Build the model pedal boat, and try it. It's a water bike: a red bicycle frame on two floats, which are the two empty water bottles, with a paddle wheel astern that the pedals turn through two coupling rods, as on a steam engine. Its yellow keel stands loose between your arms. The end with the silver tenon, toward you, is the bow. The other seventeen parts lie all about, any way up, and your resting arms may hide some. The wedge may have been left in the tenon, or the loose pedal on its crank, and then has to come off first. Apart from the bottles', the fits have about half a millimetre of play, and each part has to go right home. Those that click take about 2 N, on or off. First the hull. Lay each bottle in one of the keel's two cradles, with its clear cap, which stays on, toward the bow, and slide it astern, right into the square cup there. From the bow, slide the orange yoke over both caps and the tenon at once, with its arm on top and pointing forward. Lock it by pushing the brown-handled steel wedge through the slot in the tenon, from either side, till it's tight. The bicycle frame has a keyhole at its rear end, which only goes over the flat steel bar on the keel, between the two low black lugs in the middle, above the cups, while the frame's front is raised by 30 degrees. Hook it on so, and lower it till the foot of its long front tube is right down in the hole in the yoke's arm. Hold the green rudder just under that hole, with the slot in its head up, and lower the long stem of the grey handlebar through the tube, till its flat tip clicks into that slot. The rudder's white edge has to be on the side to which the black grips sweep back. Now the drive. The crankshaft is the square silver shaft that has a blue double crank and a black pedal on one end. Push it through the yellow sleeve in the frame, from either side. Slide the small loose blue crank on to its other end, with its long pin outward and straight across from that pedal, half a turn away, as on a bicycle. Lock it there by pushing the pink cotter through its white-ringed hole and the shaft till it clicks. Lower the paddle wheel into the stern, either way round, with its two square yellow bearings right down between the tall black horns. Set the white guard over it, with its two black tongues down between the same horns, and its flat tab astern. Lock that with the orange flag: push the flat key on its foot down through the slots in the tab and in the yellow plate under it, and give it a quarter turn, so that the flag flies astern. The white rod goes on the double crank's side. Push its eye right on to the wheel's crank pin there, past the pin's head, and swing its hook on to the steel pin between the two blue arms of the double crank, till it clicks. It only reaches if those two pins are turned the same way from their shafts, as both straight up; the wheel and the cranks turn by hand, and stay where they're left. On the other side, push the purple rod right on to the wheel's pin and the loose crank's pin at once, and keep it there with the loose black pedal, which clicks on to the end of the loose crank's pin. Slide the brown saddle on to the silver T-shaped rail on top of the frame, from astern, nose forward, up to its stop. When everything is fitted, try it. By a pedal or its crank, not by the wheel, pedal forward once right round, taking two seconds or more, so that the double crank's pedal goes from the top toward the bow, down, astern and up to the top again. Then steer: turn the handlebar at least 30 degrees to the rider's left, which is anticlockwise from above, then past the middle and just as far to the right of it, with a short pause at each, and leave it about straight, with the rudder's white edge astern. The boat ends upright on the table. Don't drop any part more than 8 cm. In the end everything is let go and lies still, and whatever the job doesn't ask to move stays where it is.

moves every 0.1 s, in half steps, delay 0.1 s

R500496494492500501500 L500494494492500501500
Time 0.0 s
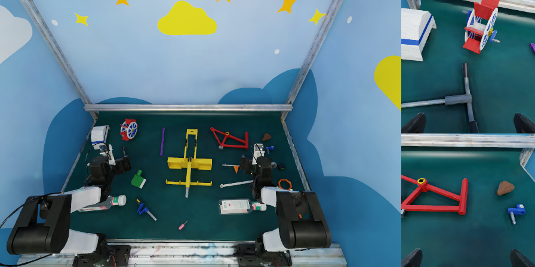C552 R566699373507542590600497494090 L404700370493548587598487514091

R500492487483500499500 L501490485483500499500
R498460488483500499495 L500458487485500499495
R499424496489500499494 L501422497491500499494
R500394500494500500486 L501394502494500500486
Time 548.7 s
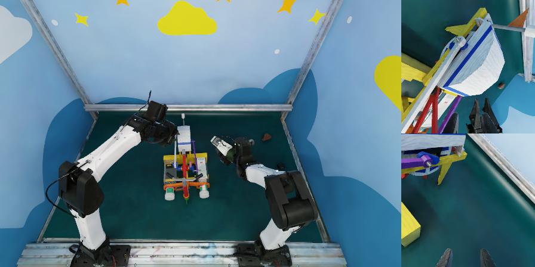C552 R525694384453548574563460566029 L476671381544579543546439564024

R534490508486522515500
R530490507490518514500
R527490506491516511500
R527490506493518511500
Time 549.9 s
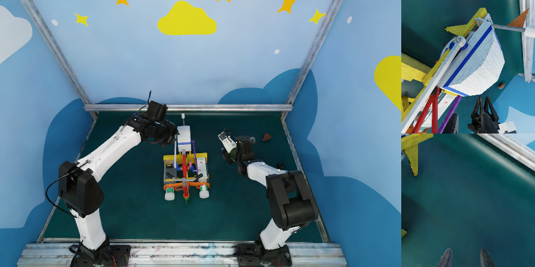C552 R532698386466556576580475554029 L476671381544579543546439564024

R508486504
R505486503
R500488500
R496488499
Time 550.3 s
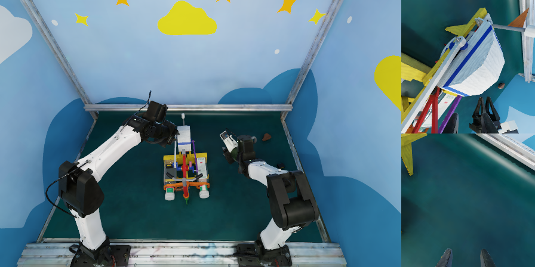C552 R534697386467556576581476553029 L476671381544579543546439564024

R496488499
R496490499
R496492501
R498496501
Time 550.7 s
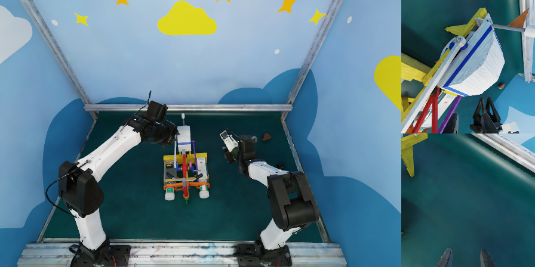C552 R534696386467556576581476553029 L476671381544579543546439564024

hold
hold
hold
R516508503493512504500
R531516505484526509500
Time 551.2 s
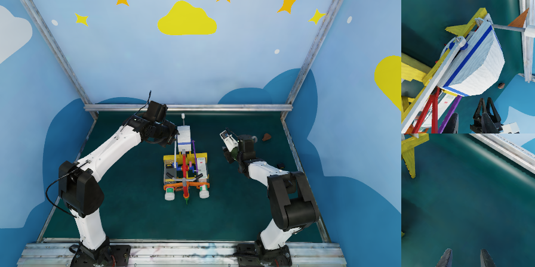C552 R533696386466555576581476553029 L476671381544579543546439564024

R546524506479538513500
R556532505475546512500
R561542499473550513500
R562548497470554512500
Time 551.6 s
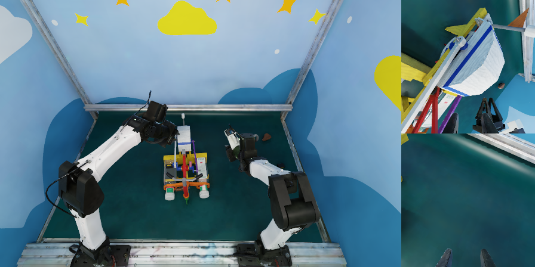C552 R538696388473559577590486542029 L476671381544579543546439564024

R563552494470554512505
R565554494470556510505
R568558488470558510500
R568562484471558509500
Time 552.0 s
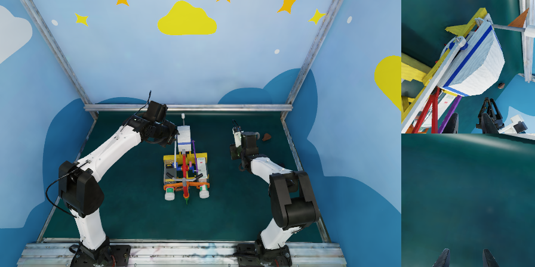C552 R546698388487565575598496520033 L476671381544579543546439564024

R570560482473558507500
R571558479475558506500
R572554476477560506500
R572552475478560503500
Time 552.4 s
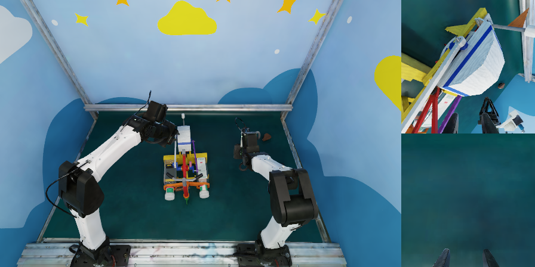C552 R554703387502571570600503495033 L476671381544579543546439564024

R573550472478562503500
R572548470479562500500
R573546466481562500500
R574546461480562498500
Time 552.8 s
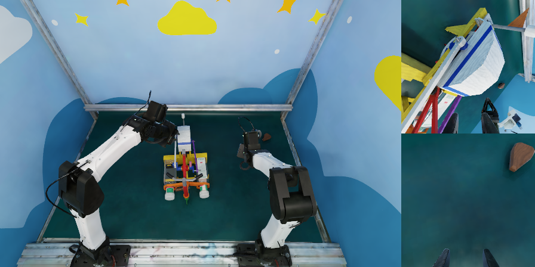C552 R563705385516576563595506468033 L476671381544579543546439564024

R574544457482562495500
R576540454484562495500
R575538452485562492500
R576534450486562490500
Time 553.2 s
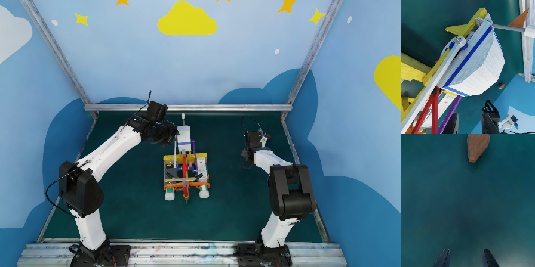C552 R571707381530579554582507443033 L476671381544579543546439564024

R574532449487562487500
R574528444489562485500
R574524442490562482500
R575522440490562482500
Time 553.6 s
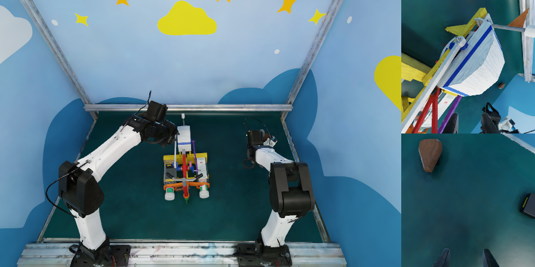C552 R580708377544579543564506423033 L476671381544579543546439564024

R573518440491562480500
R569516442491556480500
R555516449489544480500
R550514452489536480500
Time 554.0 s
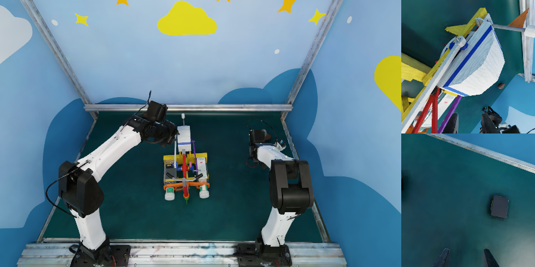C552 R588708373557576532541507409033 L476671381544579543546439564024

R546514460491532480500
R541514464489526480500
R538520467487520481500
R534524468484516484500
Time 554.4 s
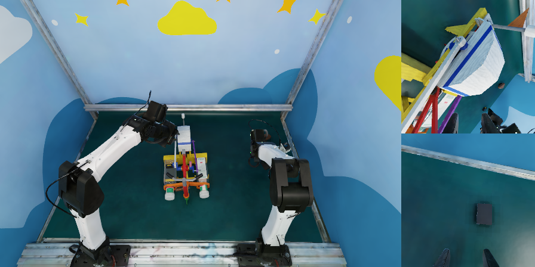C552 R592707371563574526529509405033 L476671381544579543546439564024

R534528468482512485500
R534528470483510487500
R532528471483510487500
R529526472485508486500
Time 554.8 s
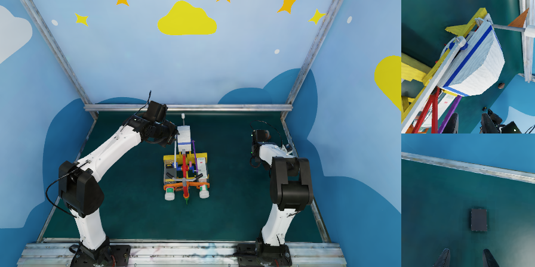C552 R594708370564573523525508404033 L476671381544579543546439564024

R523524474485506486500
R517522475485504486500
R517522474483504487500
R516522472483504487500
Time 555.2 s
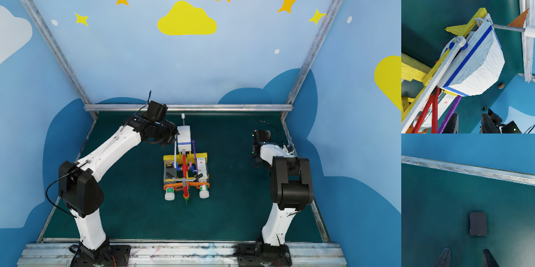C552 R596708370565573523524509403033 L476671381544579543546439564024

R516524472483504487500
R515520474484504489500
R509514476487502492500
R506510481490502495500
